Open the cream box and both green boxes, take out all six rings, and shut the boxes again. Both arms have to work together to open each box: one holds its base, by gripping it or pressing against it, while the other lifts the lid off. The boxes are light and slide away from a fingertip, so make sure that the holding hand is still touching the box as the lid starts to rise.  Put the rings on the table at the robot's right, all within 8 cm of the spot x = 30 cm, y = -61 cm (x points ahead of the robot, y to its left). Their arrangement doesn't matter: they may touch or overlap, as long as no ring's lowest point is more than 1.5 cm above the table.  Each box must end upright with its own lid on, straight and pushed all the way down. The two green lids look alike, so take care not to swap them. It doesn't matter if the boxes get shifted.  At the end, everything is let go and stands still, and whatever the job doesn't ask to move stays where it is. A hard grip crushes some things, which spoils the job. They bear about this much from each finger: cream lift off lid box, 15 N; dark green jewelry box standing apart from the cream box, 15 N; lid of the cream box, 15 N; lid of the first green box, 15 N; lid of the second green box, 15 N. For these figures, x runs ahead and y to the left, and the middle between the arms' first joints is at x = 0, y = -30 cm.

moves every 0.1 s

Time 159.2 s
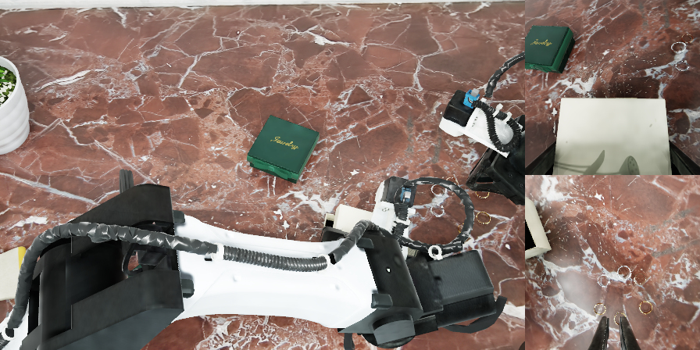C557 R570663354466591523557501582012 L531668333506567574597514480088

L498513501
L496511503
L496510505
L495507507
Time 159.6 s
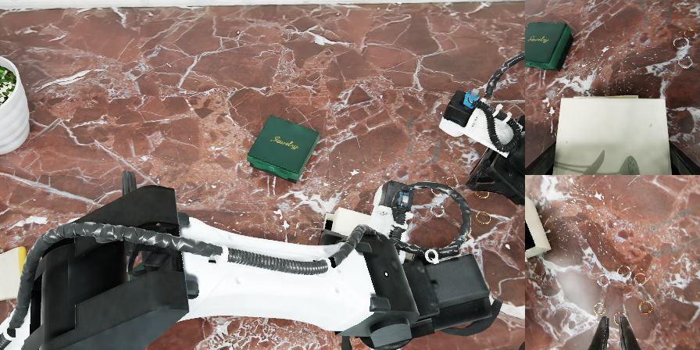C557 R570664354466591523557501582012 L531670333506567574597515479088

L494506508
L493504510
L492502512
L494499512
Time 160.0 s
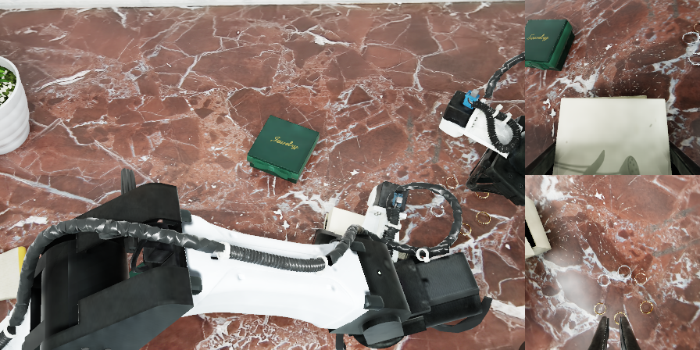C557 R570664354466591523557501582012 L529673335504567574596517479088

L495497511
L495495509499499497500
L494495509
L494494507
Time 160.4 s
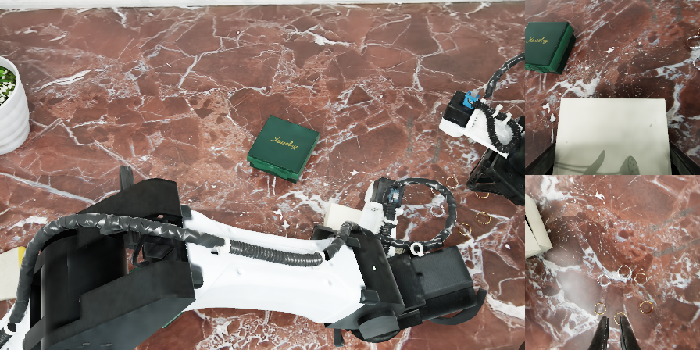C557 R570664354466591523557501582012 L529673337505566575596517479088

L494494505
L495494503
L495494503
L495494503
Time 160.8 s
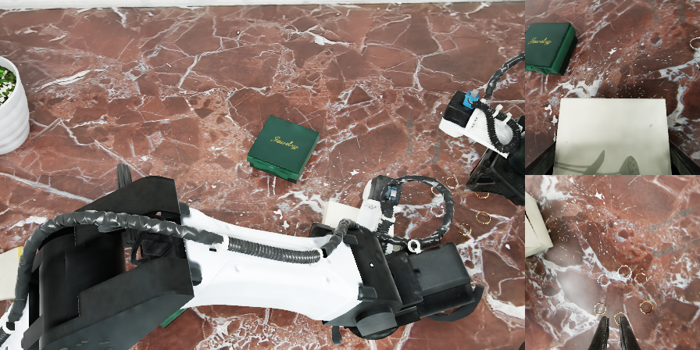C557 R570664354466591523557501582012 L528673338504566575596517480088

L496494502
L500495500
L502496499
L503497498
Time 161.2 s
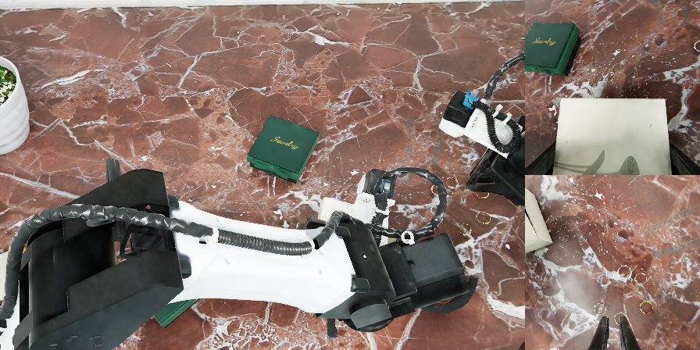C557 R570664354466591523557501582012 L527672338505567574597515480088

L502499499
L502499499
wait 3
L500500501
L500502502499500499500
L499504504498500498500
L498506504497501498500
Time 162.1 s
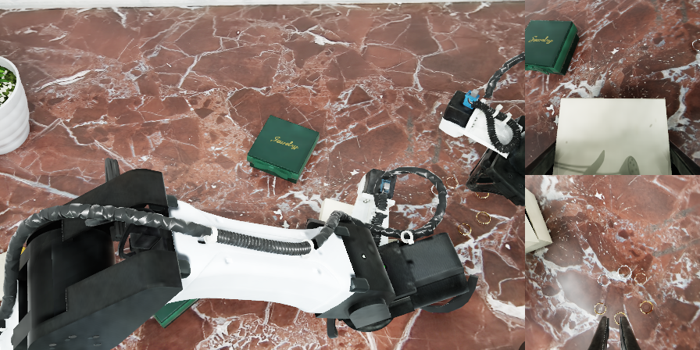C557 R570664354466591523557501582012 L527673338506568573597514479088

L497507506495500497500
L498507507494500496500
L499508505493500496500
L499509504492501495500
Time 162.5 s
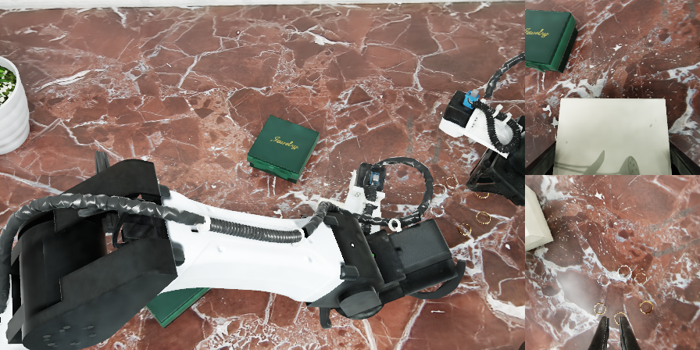C557 R570664354466591523557501582012 L526674340507572569597510479088

L500509502491501494500
L501508502489501493500
L503505502492500494500
L503503501495500496500
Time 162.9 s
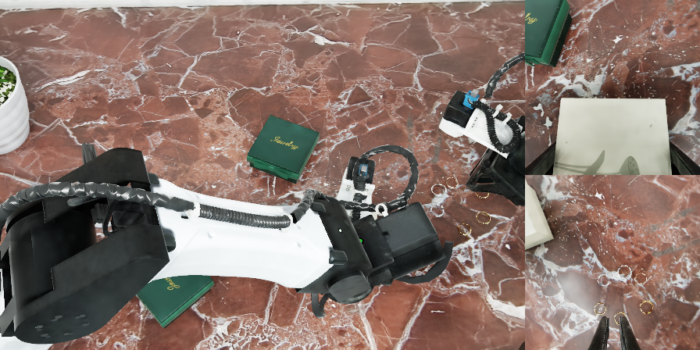C557 R570664354466591523557501582012 L525676340511578562598504479088

L503503499498500497500
L502502499
L502501500
hold
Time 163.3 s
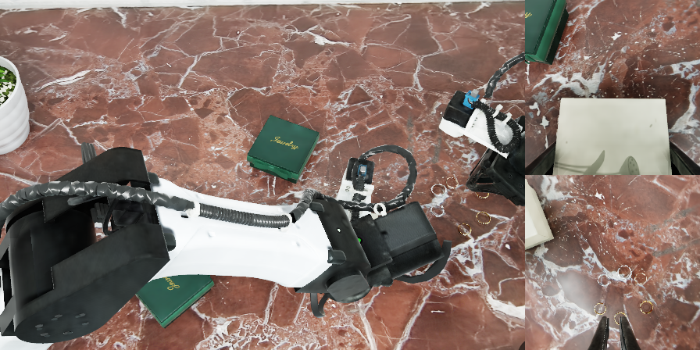C557 R570664354466591523557501582012 L526677340512578561598502478088

hold
hold
hold
hold
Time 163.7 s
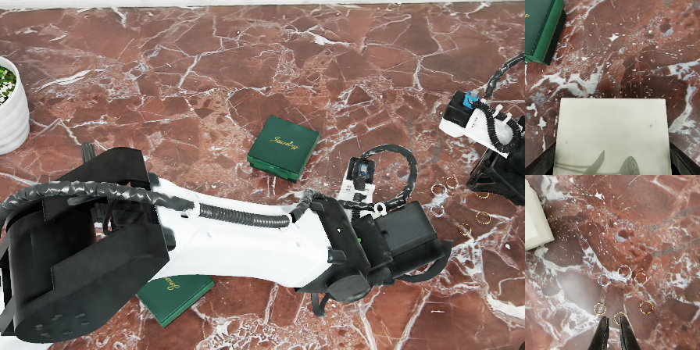C557 R570664354466591523557501582012 L526677340513578561598501478088

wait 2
L499503500
L499505500
L499507500
L500508500
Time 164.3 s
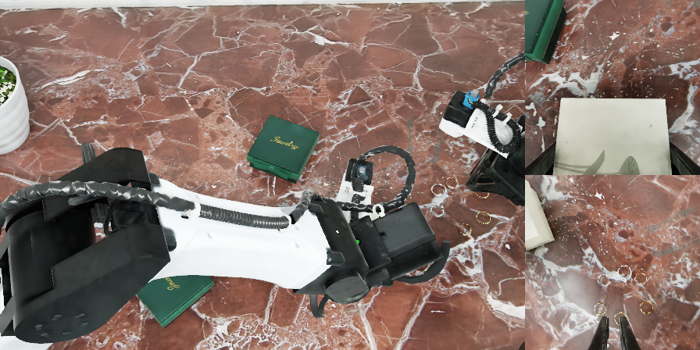C557 R570664354466591523557501582012 L526677340513578561598501478088

L500507501
L500506501
L499506500499500501514
L498506500499500502508
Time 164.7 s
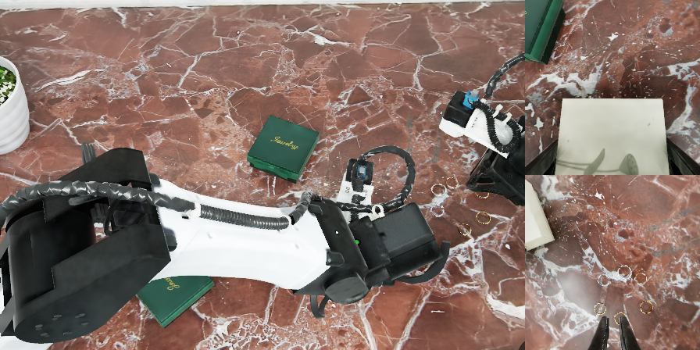C557 R570664354466591523557501582012 L526677340514578561598500478092

L498506500499500502505
L498506500
L498506500
L498506500
L498504500
L498502500
L499496500
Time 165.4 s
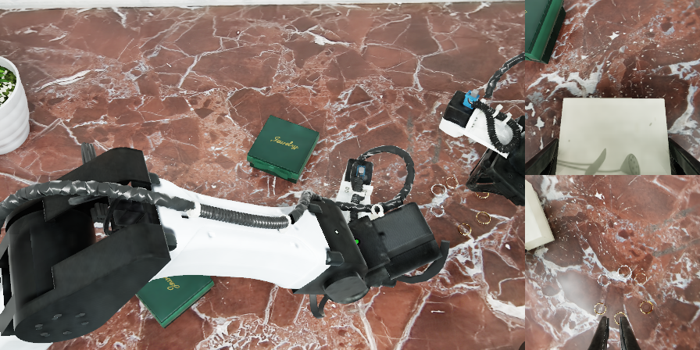C557 R570664354466591523557501582012 L526678340513578561598501478094

L500490500
L501480501
L502472501
L502459501
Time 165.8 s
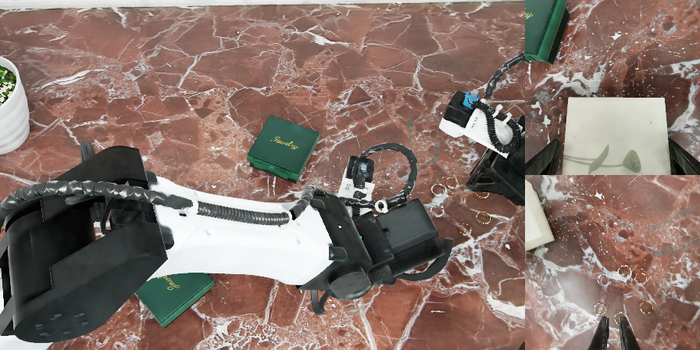C557 R570664354466591523557501582012 L525676340511579560598503478094

L502447501
L503448501
L501456500
L498474499
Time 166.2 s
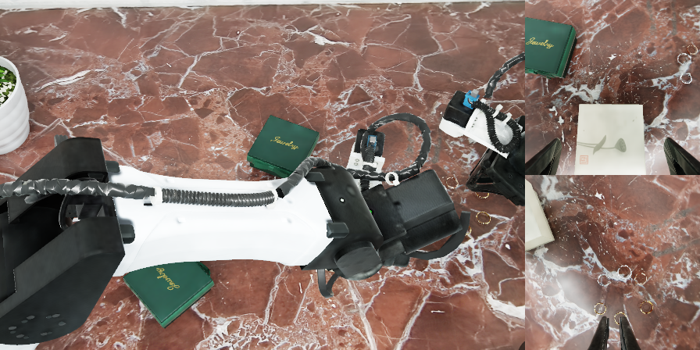C557 R570664354466591523557501582012 L527663341513578561598501478094

L496487498
L498491499
L500490500
L502489500
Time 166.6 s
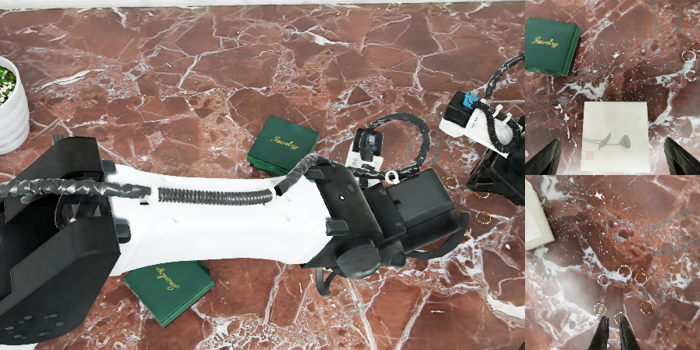C557 R570664354466591523557501582012 L526663340511579560598503478094

L502489500
L503489500
L503490501
L502492500
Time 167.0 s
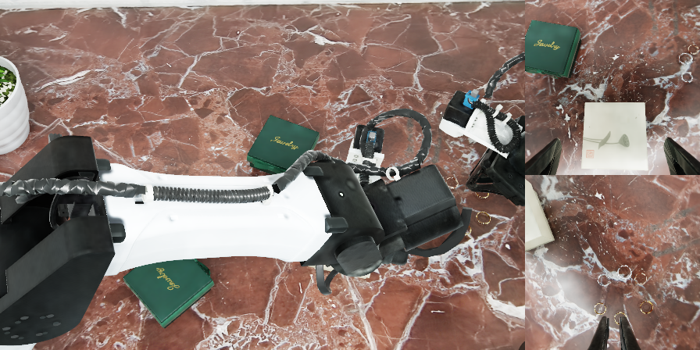C557 R570664354466591523557501582012 L526661340512579561598502478094

L501496500
hold
hold
hold
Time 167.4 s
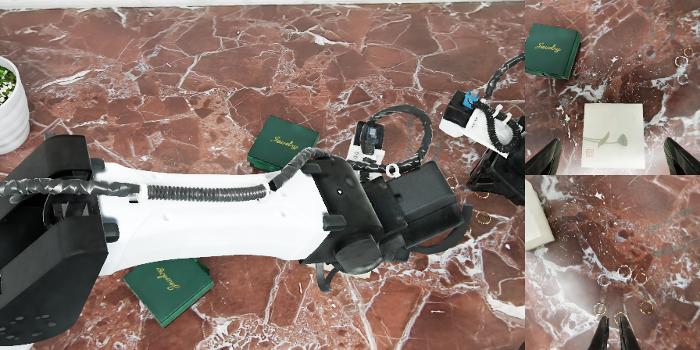C557 R570664354466591523557501582012 L526660340513578561598501478094

hold
hold
hold
hold
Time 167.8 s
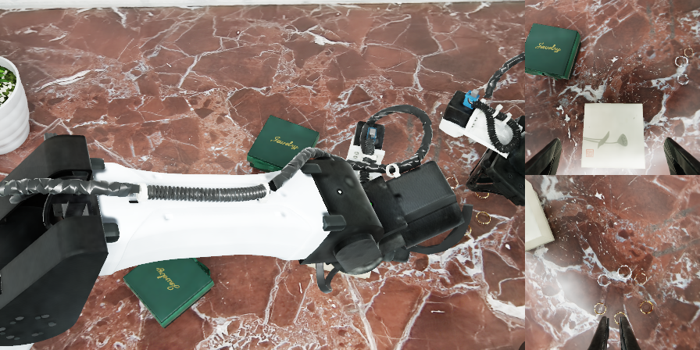C557 R570664354466591523557501582012 L526660340513578561598501478094

hold
hold
hold
hold
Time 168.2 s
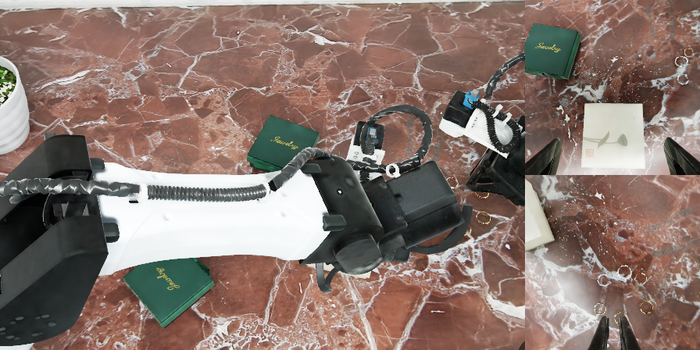C557 R570664354466591523557501582012 L526660340513578561598501478094

hold
hold
hold
hold
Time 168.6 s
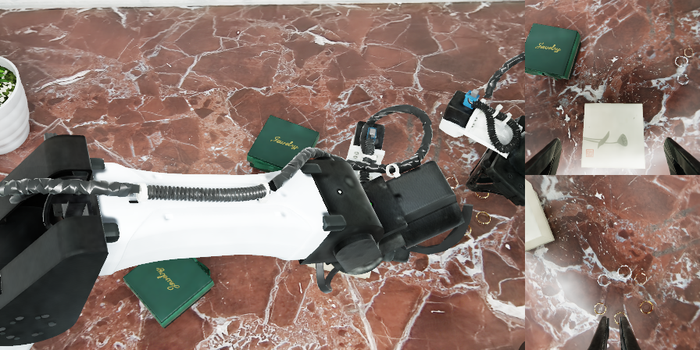C557 R570664354466591523557501582012 L526660340513578561598501478094

done
